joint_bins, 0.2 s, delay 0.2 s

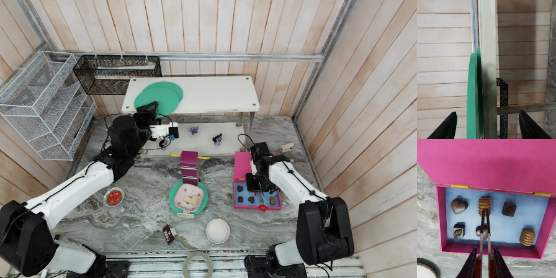R joints 9 83 55 -51 2 8, 270 -265 87, 16 0 -99, 2 -100 0, 20. L joints -27 84 64 15 -8 89, 441 107 343, 94 -32 -9, -9 2 -100, 70. Camera -118 -57 882, 63 -2 -78, -2 -100 1

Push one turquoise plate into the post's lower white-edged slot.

128 128 128 128 128 128 36 137 124 120 135 154 128 191
